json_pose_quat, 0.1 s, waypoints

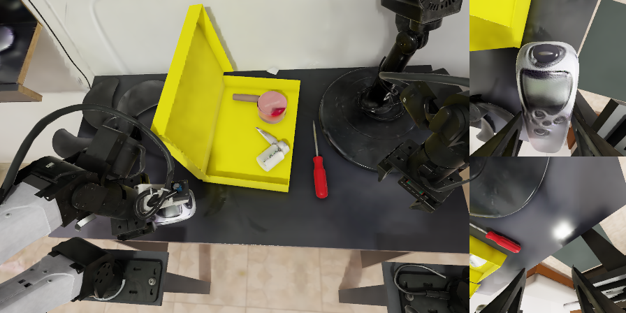R 180 -228 132, -10 11 -99, -72 -70 -1, 64. L 131 250 122, 11 -10 -99, -96 -27 -8, 66. Camera -13 -2 715, 40 13 -91, 6 -99 -12
{"right": {"position": [0.180, -0.228, 0.132], "rotation": [0.031, -0.918, 0.389, 0.065], "gripper": 0.064}, "left": {"position": [0.131, 0.250, 0.122], "rotation": [0.008, 0.793, -0.605, 0.076], "gripper": 0.066}}

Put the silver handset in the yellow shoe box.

{"right": {"position": [0.180, -0.229, 0.132], "rotation": [0.029, -0.919, 0.388, 0.066]}, "left": {"position": [0.132, 0.214, 0.139], "rotation": [-0.005, 0.855, -0.512, 0.081], "gripper": 0.062}}
